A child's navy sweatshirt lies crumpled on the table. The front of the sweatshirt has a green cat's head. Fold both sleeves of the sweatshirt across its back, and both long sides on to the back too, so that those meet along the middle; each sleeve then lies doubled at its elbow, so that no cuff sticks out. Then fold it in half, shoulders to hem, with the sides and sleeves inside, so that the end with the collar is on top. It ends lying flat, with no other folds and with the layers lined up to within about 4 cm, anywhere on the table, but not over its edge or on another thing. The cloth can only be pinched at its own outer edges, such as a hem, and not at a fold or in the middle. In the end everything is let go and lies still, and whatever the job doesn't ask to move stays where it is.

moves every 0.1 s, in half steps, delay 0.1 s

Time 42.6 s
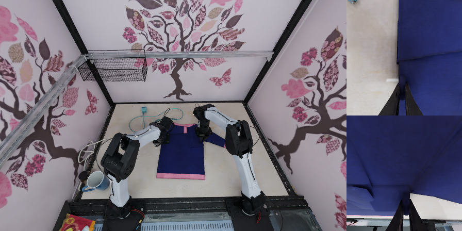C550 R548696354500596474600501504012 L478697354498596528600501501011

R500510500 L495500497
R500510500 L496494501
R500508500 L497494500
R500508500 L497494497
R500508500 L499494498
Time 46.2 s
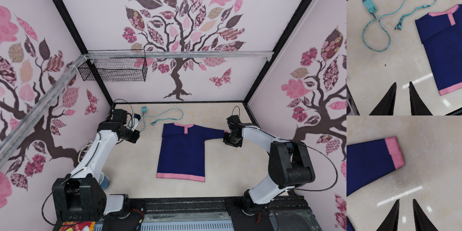C550 R591692348513597521593495464028 L443664345517590541593500463027

R507454533524504500500 L508474501509534495500
R507458523518504500500 L520486504506524495500
R506460519518502500500 L517490507505516496500
R503462516516502500500 L513488510506510495500
R502472511511502501500 L510488512506506495500
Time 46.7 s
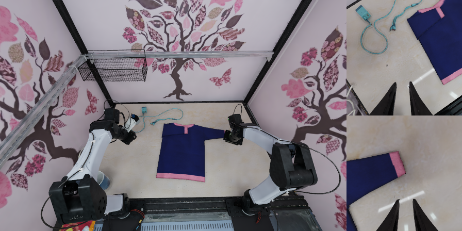C550 R592689353514594531593499463028 L440661343525589538585500447027

R502488506 L509490513505504496500
L505492512
L502498509
L502504506
L501506504
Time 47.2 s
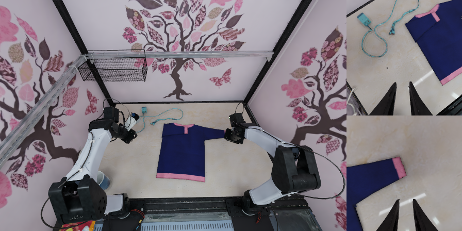C550 R592686354514593535593500462028 L441659344527587540583500444027

L500506503
L500504503
hold
hold
hold
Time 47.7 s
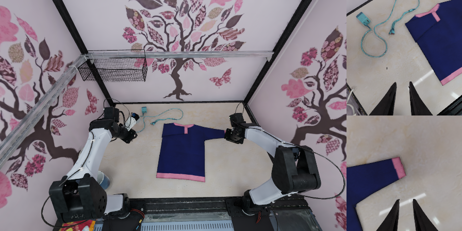C550 R592686354514593535593500462028 L441660344527588540583499444027

hold
hold
hold
hold
R499504498
hold
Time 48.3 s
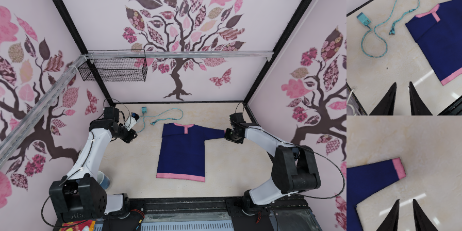C550 R592686354514593535593500462028 L441659344527587540583499444028

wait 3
R503506519500490500500
R506510537500478500500
R510516560500468500500
R506516574503458500500
R504514581504452502500
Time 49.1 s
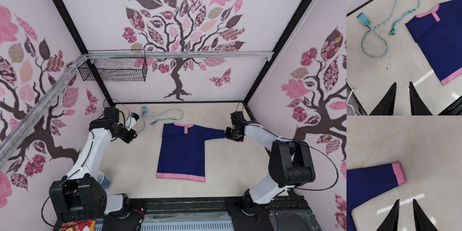C550 R594689359512593534595499468028 L441659344527587540583499444028

R501512581504450502500
R499516569504454502500
R496522559506458500500
R492532533504470502500
R491538521504480502500
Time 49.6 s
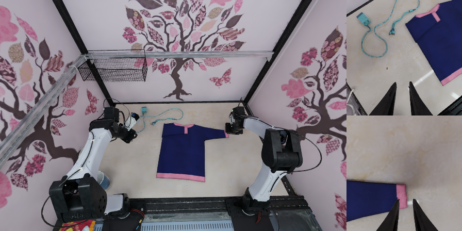C550 R597693372504593535600500490028 L441659344527587540583499445028

R492524512504486502500
R492514507504490502500
R493510501503492500495
R493510498501494502495
R493510495500496503495
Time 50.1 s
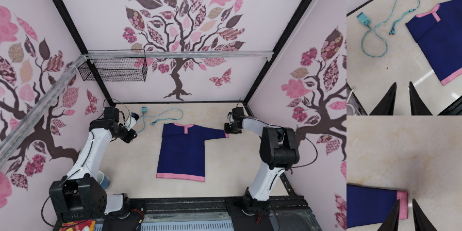C550 R596696375502593537600499496025 L441660344527588540583499445028

R495512494498496501495
R495512494498496501495
R496508493498496501495
R497506497498498501495
R499502498500500500495
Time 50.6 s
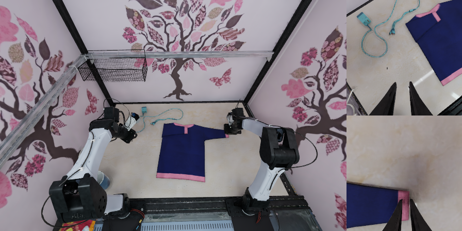C550 R596697375501593537600500497017 L441660344527588540583499445028

R500500500500500500495
R500500500500500500495
R500500500500500500495
R500500500500500500495
R500500500500500500495
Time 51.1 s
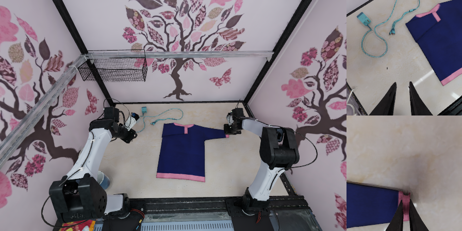C550 R596697375501593537600500498012 L441660344527588540583499445028

R500500500500500500508
hold
hold
hold
R493464501500500500506
R486426499
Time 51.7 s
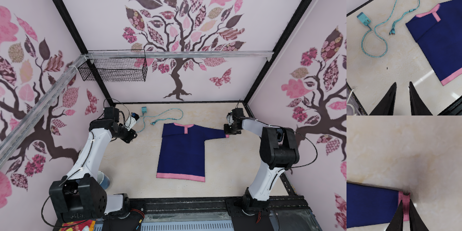C550 R596697375501593537600500498012 L441660344527588540583499445028

R470382502
R460342508
R434326506507502499500
R418332497
R406358486499504496500
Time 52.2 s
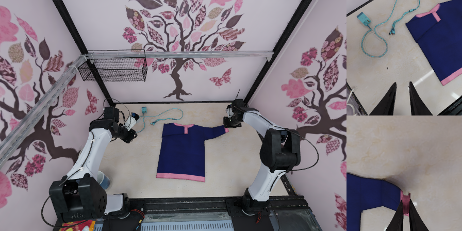C550 R589679378499592538600501500012 L441660344527588540583499445028

R402376479495506491500
R394402478494508481500
R386430482492510472500
R384464481488512465500
R388478480489514459500
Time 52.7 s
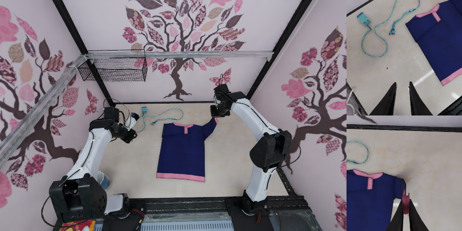C550 R562656380502591541600496504012 L441660344527588540583499445028

R395498479492516470500
R402512479497516481500
R407530477497516500500
R403538486499514514500
R404556493502512514500
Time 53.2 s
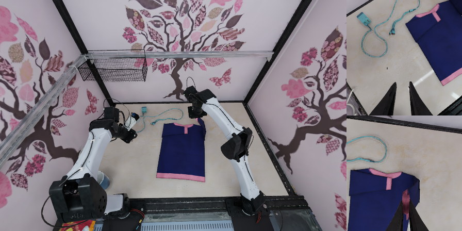C550 R535660380511592538599487503012 L441660344527588540583499445028

R398572498503510513500
R400590504507508508500
R406606504505506503500
R430600508506506498500
R453592509506506492500
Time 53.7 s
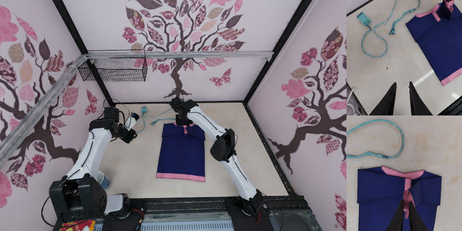C550 R518676378508593536600492501012 L441660344527588540583499445028

R473566505503506495526
R483552499499506498526
R495524494499506498516
R497496497
R496490498
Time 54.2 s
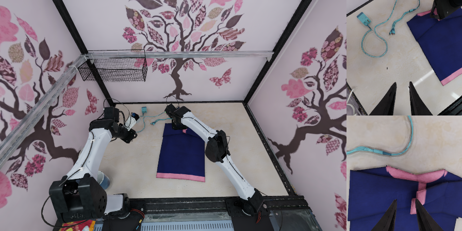C550 R513689380511592538599488499037 L441660344527588540583499445028

R497490497
R495456491507500502500
R493422485510498505500
R512392471507496502495
R533360461506494500495
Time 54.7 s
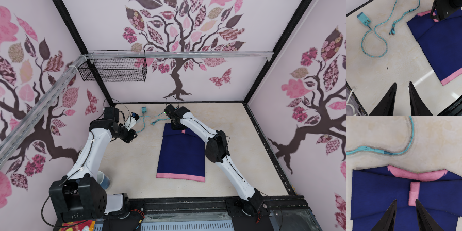C550 R512688378511592538599489499037 L441660344527588540583499445028

R574368452505488503493
R609396446505480503495
R623428444507474508500
R617436473516472515500
R606446482518468518500
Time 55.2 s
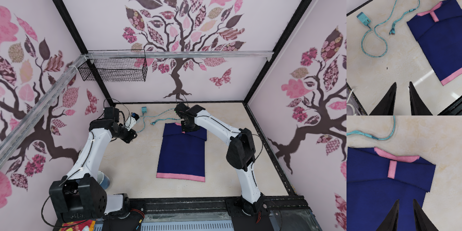C550 R530673364510593535599487507029 L441660344527588540583499445028

R601454476517466517500
R599454470517462517500 L523520509500490500500
R600452469516462515500 L548538516500480500500
R602454465516460515500 L575556525503468500500
R602456462515460514500 L584556539506456500500
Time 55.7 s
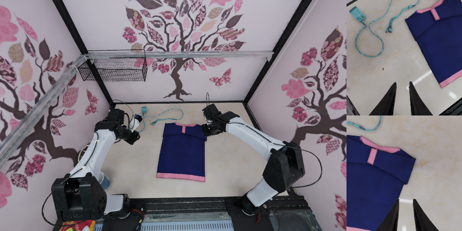C550 R555667356497592540598494521029 L447665344526589537585498447028

R602462457513458512500 L583554553511446501500
R601466452512456511500 L580554563513440500500
R600470451511456509500 L579558564513438500500
R598474445509454508500 L578556562513438500500
R582478445507456508500 L568546558516442500500
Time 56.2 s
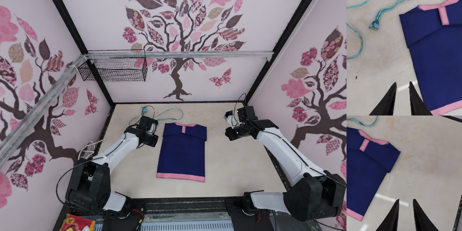C550 R581661348486589544594498534029 L467681347514591539594499467028

R566484445505456509500 L558534555517446498500
R527490458504462507500 L533504551519458497500
R498492470504470507500 L515478548520472496500
R480490483505478506500 L504464541519482494500
R480490489505484506500 L502464536516488497500
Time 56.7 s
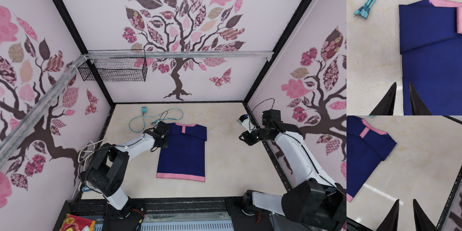C550 R595660342478588542588500547029 L477691350504591542599501488028

R484490490504490505500 L503468531514492498500
R487490490504492505500 L502468530513494500500
R489492491503494503500 L502474524510496499500
R492496494 L500484513507498499500
R496502495 L500494506
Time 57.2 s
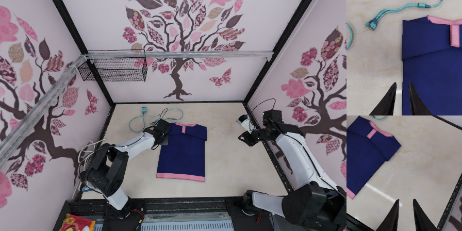C550 R593658341474587543586500551029 L477688354503588547600501492028

R499506498
R500504500
hold
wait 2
L503526497498502501500
L510552497498506501500
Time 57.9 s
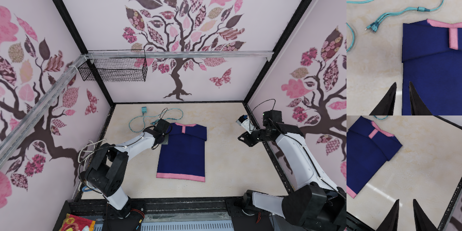C550 R593658341473587542585501552029 L477687355503587549600501492028

L509570495
L506586489494506502500
L502566490494504502500
L505540493
L507520496500504500495
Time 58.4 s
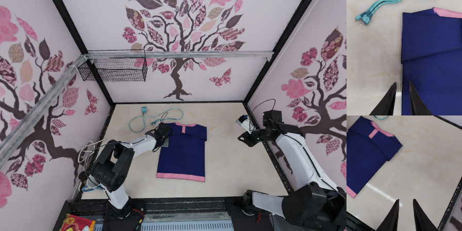C550 R593658341473587542585501552028 L477696355503587549600501492028

L505520493497504500495
L502522487494504502495
L500524484493504504495
L500524484493504504495
L502520487494504502495
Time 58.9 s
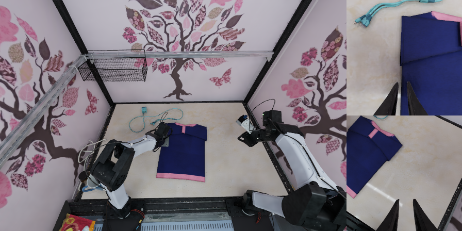C550 R592658341473587542585501552028 L478696356504587550600500492019

L502512493496504501495
L503502497499502498495
L503498500500502500495
L502498499500500500495
L500498500500500500495
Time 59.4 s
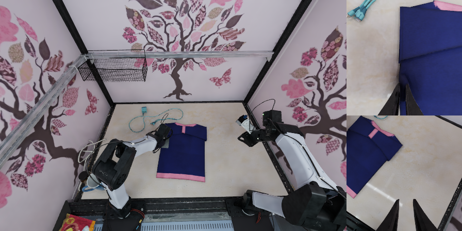C550 R592658341473587542585501552028 L478698354503588548600501491012

L502498499500500500495
L500500500500500500508
hold
hold
hold
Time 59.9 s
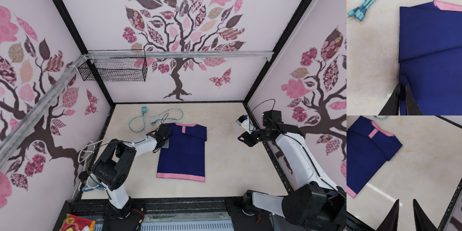C550 R593659341473587542585501552028 L478698354503588548600501491012

hold
L507466499500500500506
L517432498
L537394497
L555360500
L575358498505496503500
L582374490503492510500
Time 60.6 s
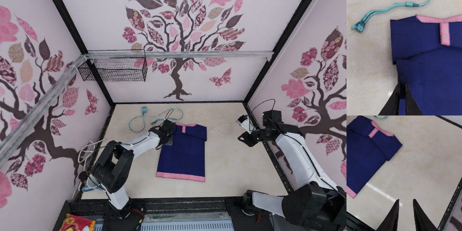C550 R593659341474587542585501552028 L484689354505588547599501487012

L585416482502490527500
L582460479498488541500
L561508479499484554500
L538526483501484560500
L509536489505482561500
